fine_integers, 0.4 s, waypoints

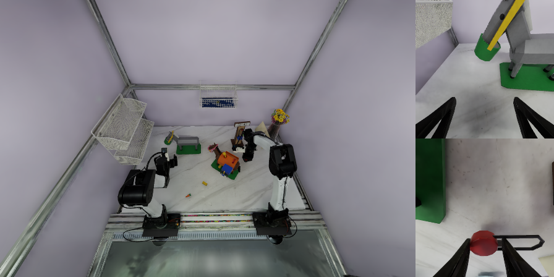R 391 -234 40, 1 0 -100, 94 -35 0, 48. L 380 329 80, 91 14 -39, 12 -99 -7, 95. Camera -125 63 892, 63 -2 -77, -1 -100 1
39058,-23377,4003,-25767,-17967,-113,4817,38033,32881,8047,-25161,-922,-16573,9480

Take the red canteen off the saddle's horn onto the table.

38852,-23378,2195,-25753,-17959,-14,511,38042,32888,8065,-25154,-926,-16581,9480
